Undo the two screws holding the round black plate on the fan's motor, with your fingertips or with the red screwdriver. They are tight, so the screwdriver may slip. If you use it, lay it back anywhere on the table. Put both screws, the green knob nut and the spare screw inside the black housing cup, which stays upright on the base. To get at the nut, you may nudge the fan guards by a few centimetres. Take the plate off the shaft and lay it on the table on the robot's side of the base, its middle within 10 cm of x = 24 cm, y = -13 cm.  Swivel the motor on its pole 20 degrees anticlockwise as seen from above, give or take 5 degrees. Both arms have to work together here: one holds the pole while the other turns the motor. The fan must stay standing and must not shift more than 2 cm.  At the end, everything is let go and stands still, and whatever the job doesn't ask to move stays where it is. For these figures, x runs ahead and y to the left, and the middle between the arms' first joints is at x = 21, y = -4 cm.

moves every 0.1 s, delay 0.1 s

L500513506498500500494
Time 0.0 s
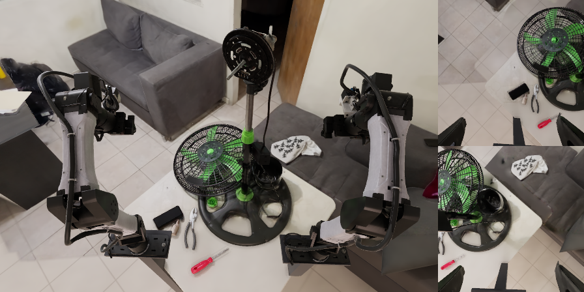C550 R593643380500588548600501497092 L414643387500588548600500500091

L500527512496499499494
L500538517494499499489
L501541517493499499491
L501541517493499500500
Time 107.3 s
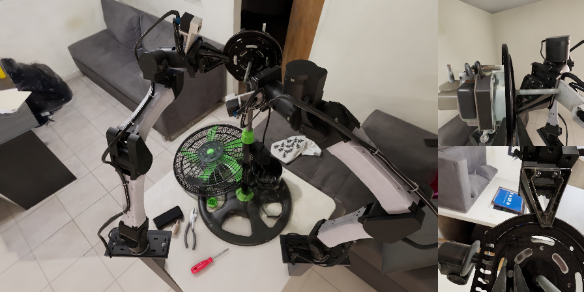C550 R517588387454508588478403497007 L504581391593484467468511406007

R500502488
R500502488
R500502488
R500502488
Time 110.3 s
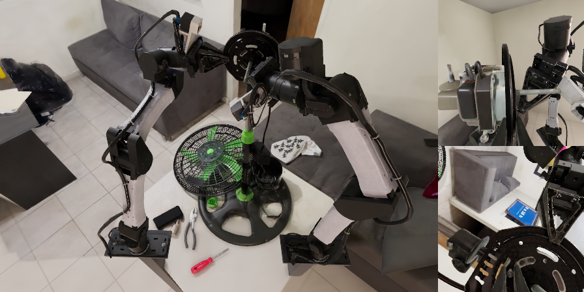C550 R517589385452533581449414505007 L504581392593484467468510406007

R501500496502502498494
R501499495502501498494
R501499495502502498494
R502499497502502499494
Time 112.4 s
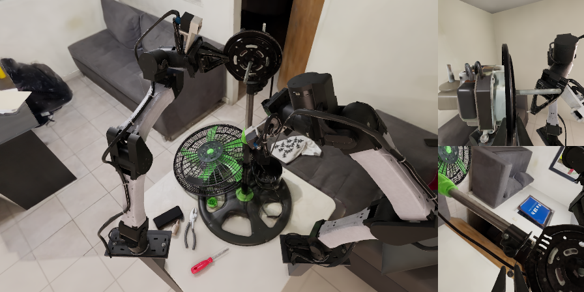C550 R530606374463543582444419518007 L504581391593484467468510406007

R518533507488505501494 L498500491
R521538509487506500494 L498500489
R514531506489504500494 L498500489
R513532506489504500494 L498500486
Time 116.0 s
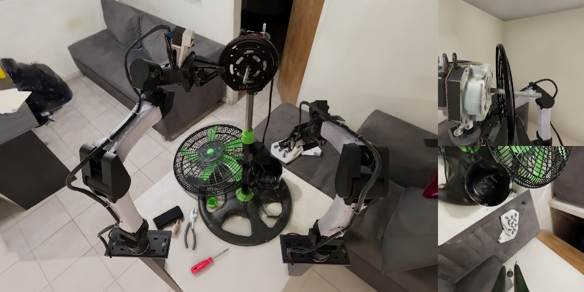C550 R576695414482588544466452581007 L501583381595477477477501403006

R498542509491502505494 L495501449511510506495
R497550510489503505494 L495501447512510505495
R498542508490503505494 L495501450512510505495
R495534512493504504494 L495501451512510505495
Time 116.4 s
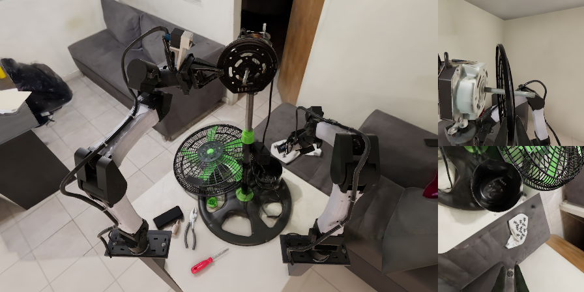C550 R576708416482591536468460586007 L501583379595478478478500402006

R492531517495505503494 L495502450511510505495
R488537520494505502494 L494502448511511505495
R490533513493505502494 L495502449511511504495
R488533513493505501494 L495503449511511505495
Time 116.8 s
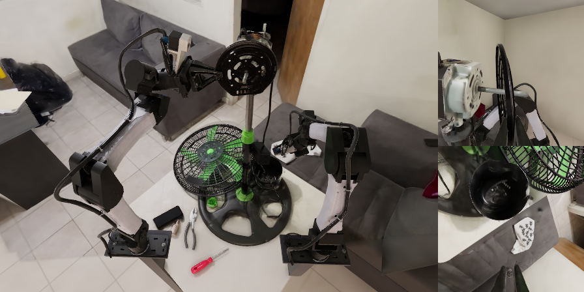C550 R573719420482593531470465589007 L500583376595478479479501402006

R486532516494505500494 L495504448510510505495
R482538518494506499494 L495504446511510504495
R486532511494505500494 L495504449512511504495
R485533510494506500494 L496505450511511504495
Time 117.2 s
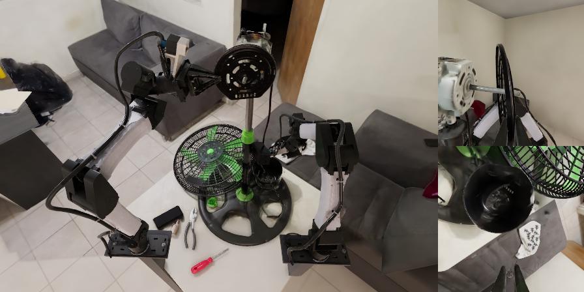C550 R568728423484595527471469591007 L499583373596479480480501402006

R483533512495506500494 L496506450510511504495
R478537513494506499494 L496506448510511504495
R482533507494505500494 L496506450510512504495
R485529506494505501494 L496507451510512504495
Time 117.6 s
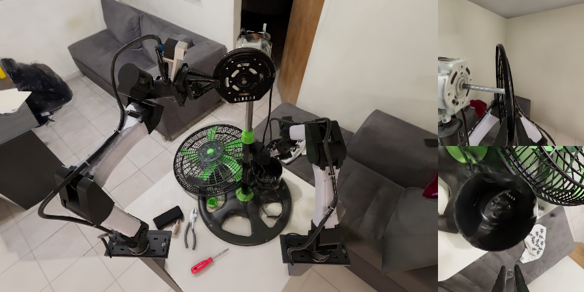C550 R562737427486596523472474592007 L498584369596479482482502402006

R488525505495505502494 L497507453509512504495
R489524505495504502494 L497507453509513504495
R489524501495503502494 L497507454509513504495
R490522501495503502494 L497506455509513504495
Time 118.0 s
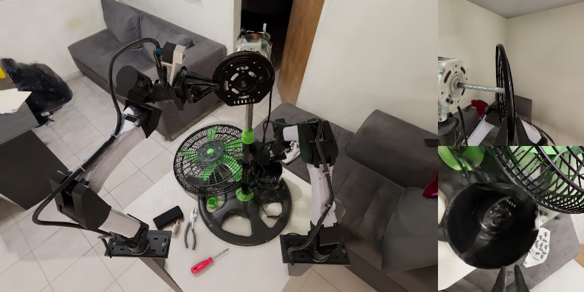C550 R559743429486597522474476593007 L498585368596479483483502401006

R492519500496503502494 L496504454509513504495
R492517501496503502494 L496503454509513504495
R493517500496503502494 L496502455509513503495
R493517500496503502494 L496502455509513503495
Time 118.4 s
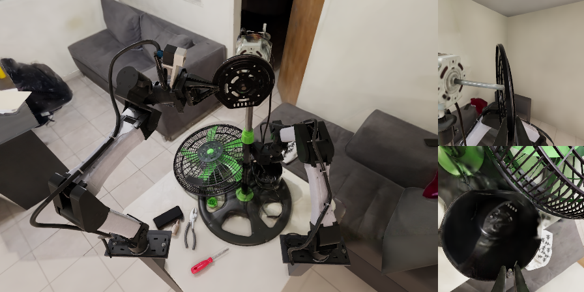C550 R557745429486597520475477594007 L498586367597480483483501401006

R493517499496503502494 L496502456509513503495
R494515499496502502494 L496502456509513503495
R495513499497502501494 L496502457509513503495
R497511499497502501494 L496502457508513503495
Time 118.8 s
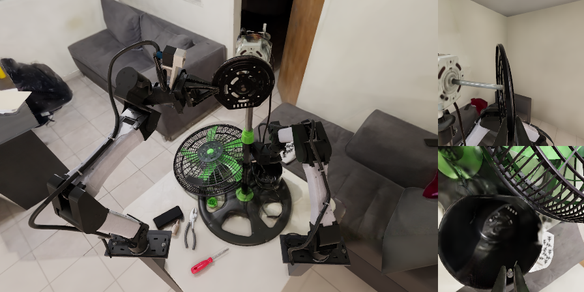C550 R555747429486597520476477594007 L498586366597480483483502401006

R497511498497502501494 L497502458508513503495
R498511498497502501494 L497502458508513503495
R498511498497502501494 L496501464508512503495
R499509497497502501494 L496504475506510503495
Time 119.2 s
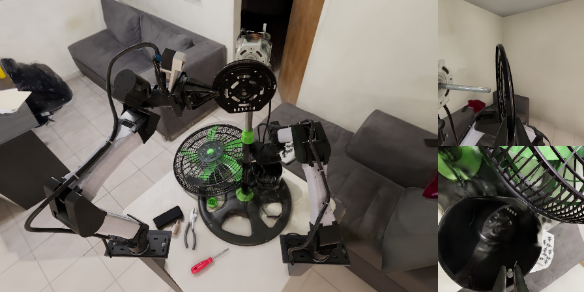C550 R555749429486597519476478595007 L497584359595480478478506403006

R499505498 L499507486503507504495
L500508493501505504495
L500505495500503502495
L500502497
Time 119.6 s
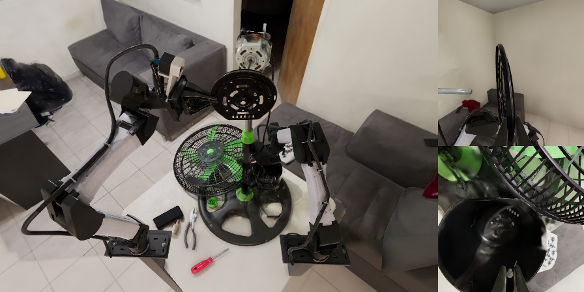C550 R555750429486597518478479595007 L497586356595484472473508404006

hold
hold
L499498500
L500498500
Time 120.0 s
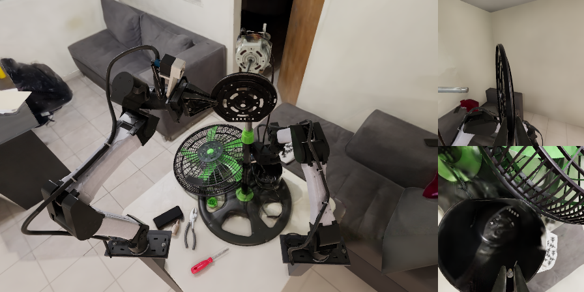C550 R555750429486597518478479595007 L497587355594484471472509404006

hold
hold
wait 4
R500503500 L505512501495499501495
R500506500500500501494 L510526500491499502495
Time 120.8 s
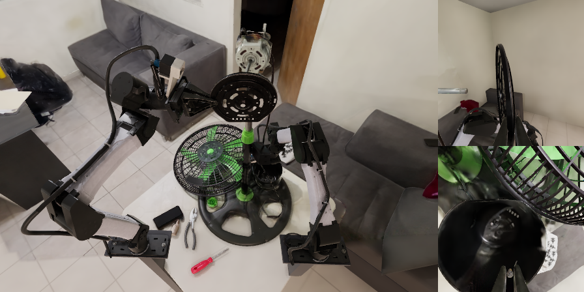C550 R555750429485597518478479595007 L497587355594484471472507404006

R500508499 L515537501487498503495
R501507500500501501494 L516541503487496503495
R501506501 L516540504487495503495
R501504501 L512528504492495502495
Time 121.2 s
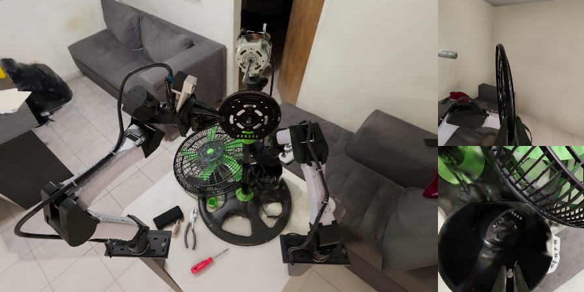C550 R555753428485597517478480596007 L503602353595484474472488405006

R502505501 L512528503492495502495
R502505500501502501494 L512532502491494503495
R502506500 L514539501489494504495
R502506498 L511529503492495503495
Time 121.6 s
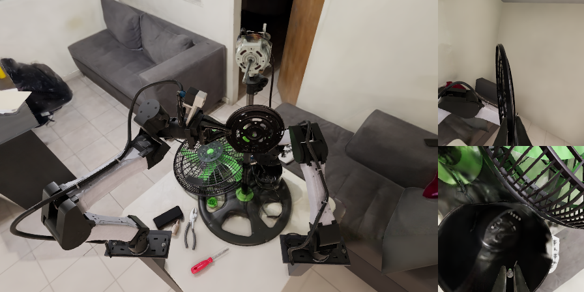C550 R554753430484597518479478595007 L507613352597486479476475406006

R503508496 L511530504492494503495
R504509496499503500494 L511533502491494504496
R504510496499503500494 L513539501489494505495
R504508496 L509528502492495503495
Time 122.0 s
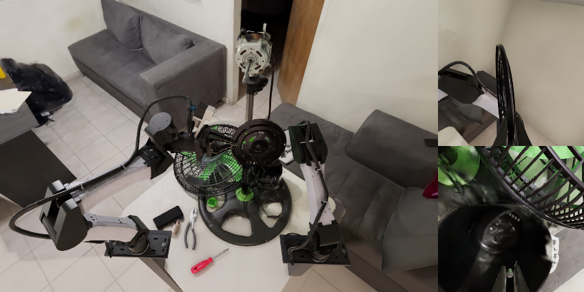C550 R554755430484597519480478595007 L510624352598490484482465408006

R504508496 L509528502492494503495
R504509497 L510532501490494504495
R504510497 L511541499488494506495
R504509497 L509531501491494505495
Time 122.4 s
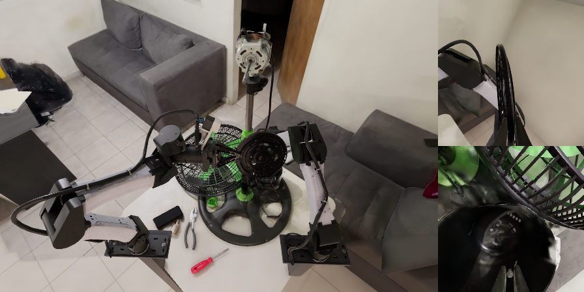C550 R554757429484597518480479596007 L514637350599494491489453412006

R504508498 L509532502491494505495
R504507499 L510535502490493506495
R504508499 L511545501487493508495
R504507499 L510537503490494507495
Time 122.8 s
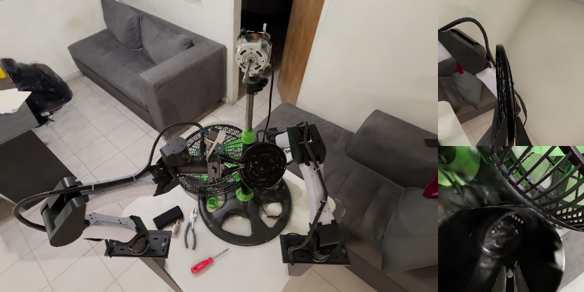C550 R554759429484597518480479596007 L516646349600499496496445417006

R505507500 L509538503490494507495
R505507501 L509539501489494507495
R505507501 L510547498487493508495
R504505502 L507539500489494507495
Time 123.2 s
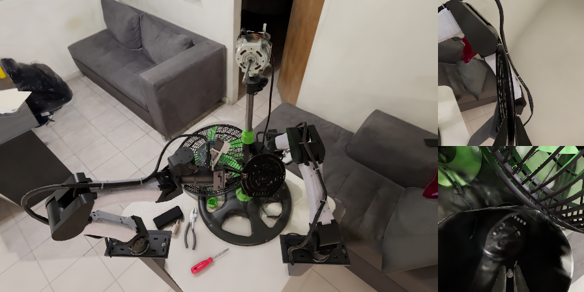C550 R554761428484597517480480596007 L518657347600506502505436423006

R504505503 L506538500489494507495
R505505504 L506539499489493507495
R505506504 L508547495488493509495
R504504504 L505538497490494508495
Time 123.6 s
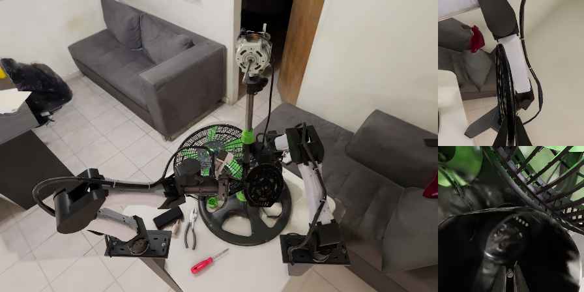C550 R554763428484597516480481596007 L520669345599514506514429431006

R504504504 L505537498490493507495
R504504505 L505538497489493506495
R505505505 L506548493487493509495
R505504504 L503539496489494508495
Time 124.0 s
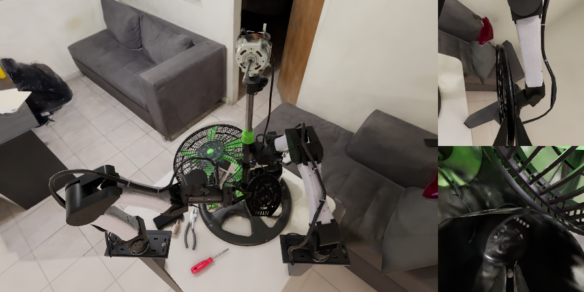C550 R554765428484597517480480596007 L522681343597522511524423440006

R505504504 L503536495490493507495
R504504504 L505536494489493506495
R504505504 L505547490487492509495
R504504503 L502539494489493508495
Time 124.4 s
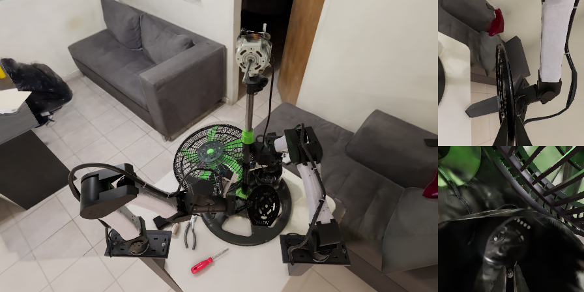C550 R554767428484597517480481596007 L524693339594532514534419452006

R504504504 L502536494490493506495
R504505505 L505536493489492505495
R505505505 L505547488487492508495
R505504504 L503538491489493507495
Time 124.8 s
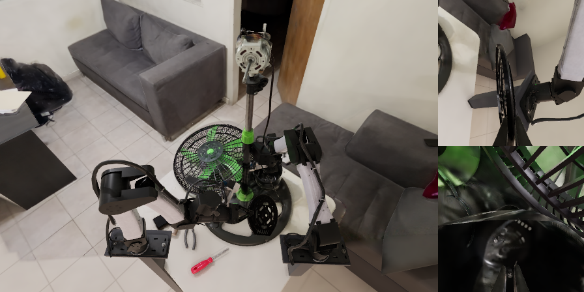C550 R554769428484597516480481596007 L525705335590540516543418463006

R505504504 L506533492490492504495
R505504505 L510532491490492503495
R505505505 L511541488488492505495
R505505503 L510531492491493503495
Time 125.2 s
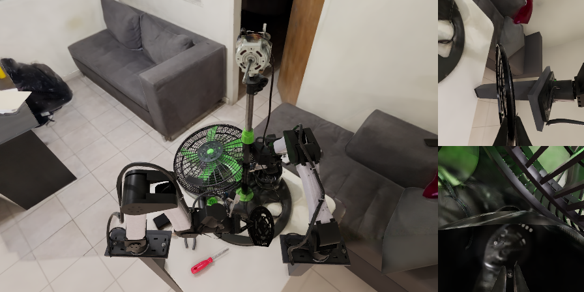C550 R554770428484597517480481596007 L526717331586547518551418475006

R505505504 L512528492491492501495
R505505504 L513531490490492501495
R506505504 L513539486489492502495
R506504504 L509531490491493502495
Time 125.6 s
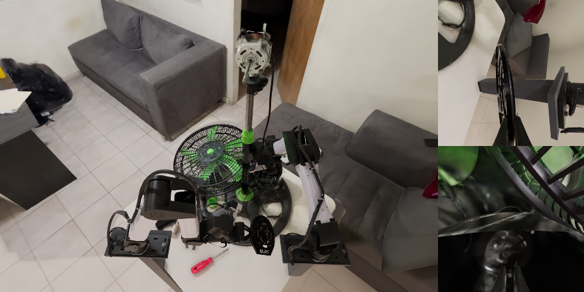C550 R555772428484597516480481596007 L528727326584551519554417486006

R506504504 L509531490491492501495
R505504505 L511533490491492500495
R505505504 L511541486490492502495
R505504504 L506534490492493502495
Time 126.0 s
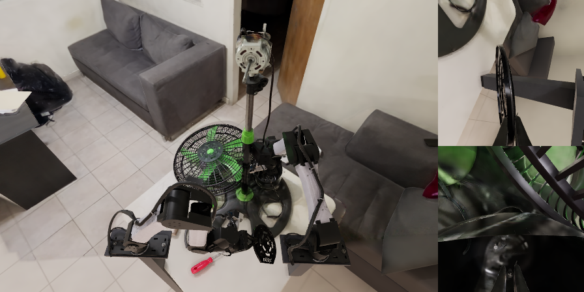C550 R555773428484597517480480596007 L531736322582554520556417495006

R506505504 L507533490492493501495
R505504505 L507535490492492501495
R505505504 L507538488491492501495
R505504504 L504535489492493501495
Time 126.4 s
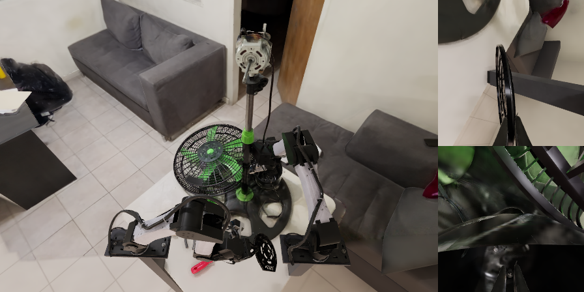C550 R555775429484597517480481596007 L533748317579557521557418506006

R505502504 L503523495494495500495
R506502504 L502520498496496500495
R505502504 L502520500498497500495
R506503504 L502522498498498500495
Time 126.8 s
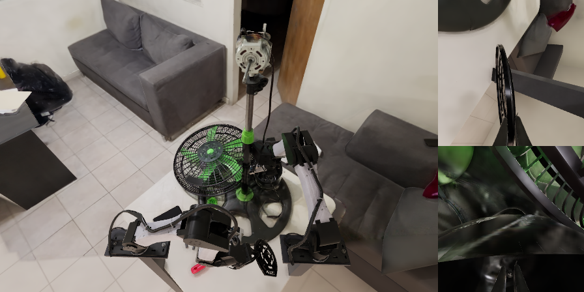C550 R555776429484597517481481596007 L534752316579558522556418512006

R505503503 L499522498
R505502504 L499519499499498501495
R505502504 L500517499
R505501504 L500516499
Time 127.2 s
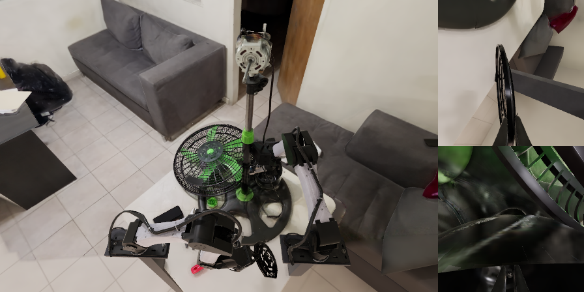C550 R555777429484597517481481596007 L534756316578558522556418514006

R505502503 L499517499499499501495
R505501504 L499516499
R505501504 L499513500
R505500503 L499510500
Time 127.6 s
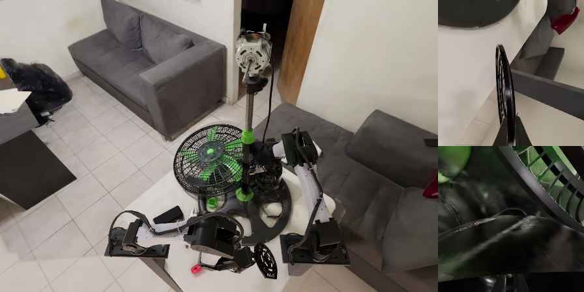C550 R555778429484597517481480596007 L534758315578558522556419515006

R505500503 L499509500
R505500503 L499509500
R505500503 L499509500
R505500502 L498507500
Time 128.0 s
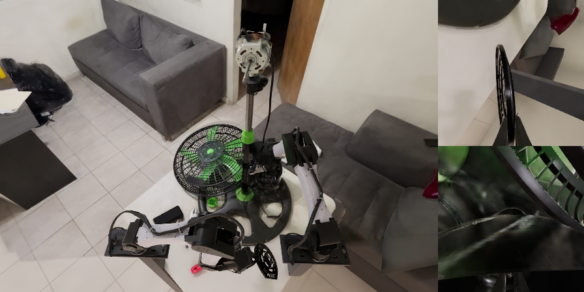C550 R556778429484597517481480596007 L534760315578559522557419515006

R503500501 L499504500
hold
hold
hold
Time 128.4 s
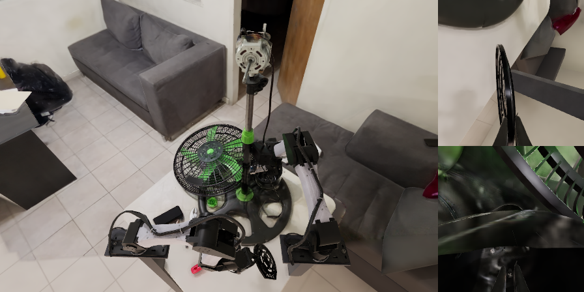C550 R556777430484597518481479596007 L534761315578559522557419515006

hold
R500501499500500501514 L499502501
R500501499500500501512 L499505501
R499490497500500500509 L498507501
R499480496 L498508502
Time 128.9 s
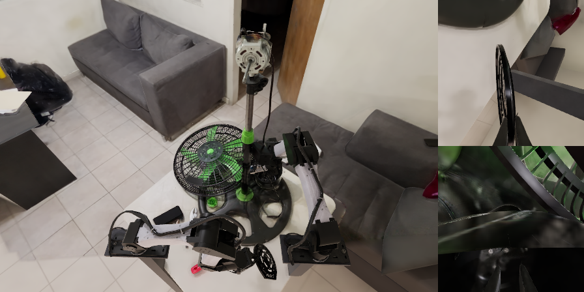C550 R556778429484597518481479596018 L534762315578559522557419515006

R498465494 L497509503
R496448500 L498509503
R496442510504501501500 L498508503
R499439511505500501500 L498507503
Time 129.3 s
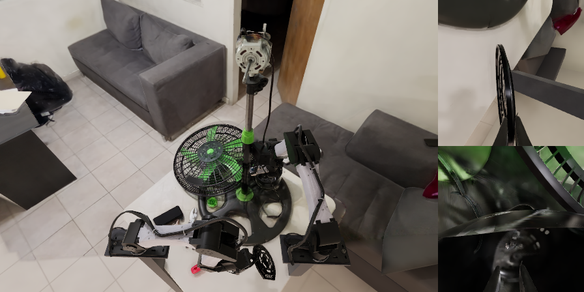C550 R556769427484598516481481596018 L533765315578559522557419515006

R502442502503500501500 L499506503
R504449496 L498507503
R514455493502499502500 L498507503
R524460489502498503500 L498507503
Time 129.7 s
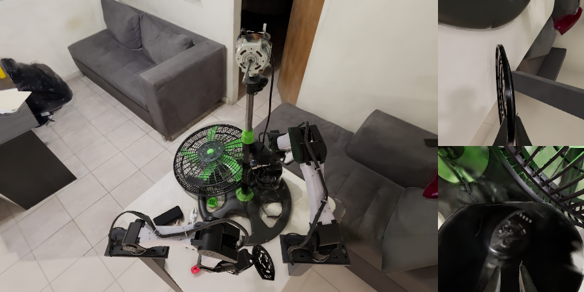C550 R557758426483597515480481596018 L533767316578558522556419515006

R533463485501498503500 L499507504
R525468489502497502500 L499506504
R521470487503496501510 L498506504
R522471481503496501510 L498506504
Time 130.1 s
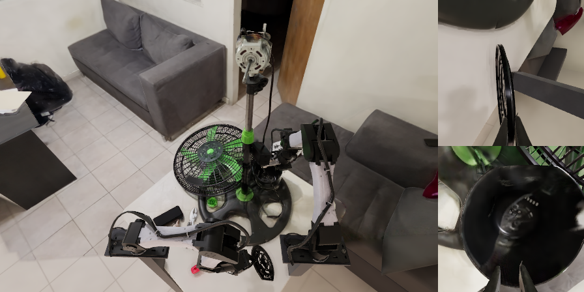C550 R568753421481597514481483597022 L532769316578558522556419515006

R526471476503496501505 L498507505
R522473483503497501500 L498506505
R519476480504496500507 L499504505
R516479473504495499507 L500502504
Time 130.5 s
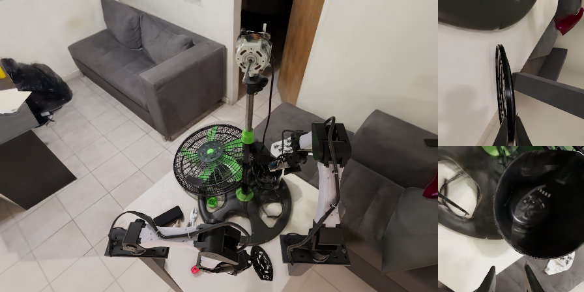C550 R577748411480597512479483596031 L532771316578558523556419515006

R515481464504494499500 L500501504
R512482475504495499500 L500501504
R505487474504495497506 L499502504500501501514
R496492470505493496506 L499502503500501501509
